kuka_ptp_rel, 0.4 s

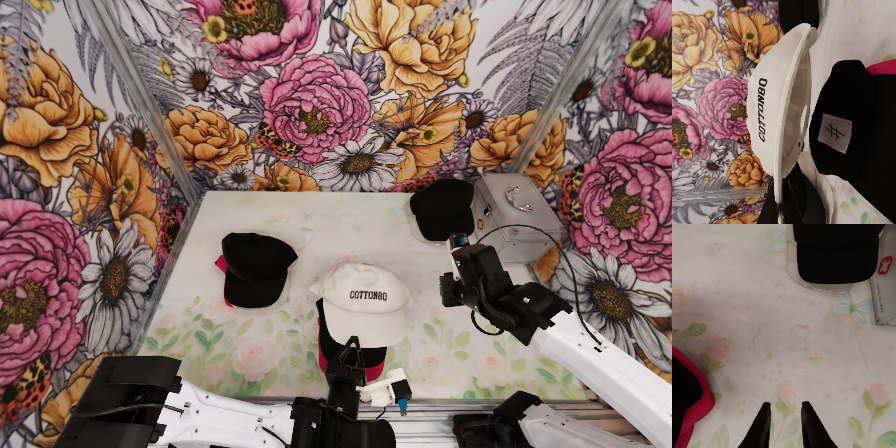R joints 28 62 49 -40 18 15, 281 -216 183, 66 -1 -75, 8 -99 8, 23. L joints -95 81 36 0 -79 36, 139 18 185, 96 -23 -14, -17 -12 -98, 3. Camera -61 58 795, 64 -1 -76, -1 -100 0

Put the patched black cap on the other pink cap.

R: PTP_REL {A1 -4.57, A2 3.41, A3 -0.96, A4 4.96, A5 1.74, A6 -10.45}
L: PTP_REL {A1 0.01, A2 0.02, A3 -0.69, A4 2.47, A5 -0.27, A6 1.90}
L: GRIP(0.0)
